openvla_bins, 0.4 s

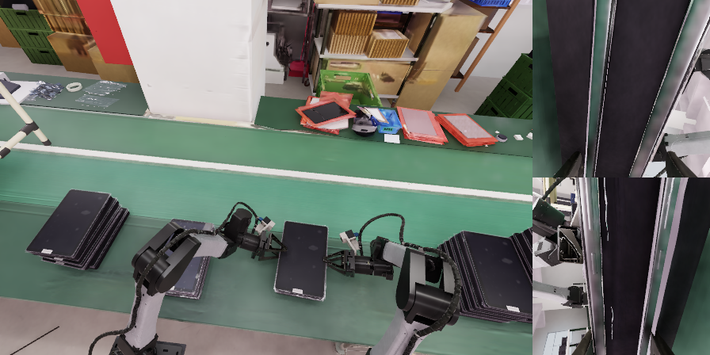R 207 285 835, -95 0 33, 27 55 79, 42. L 49 261 857, 93 35 12, 32 -61 -72, 62. Camera 890, 3 -66 -75

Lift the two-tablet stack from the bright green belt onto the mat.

136 130 129 130 123 119 98 136 131 127 127 126 123 170
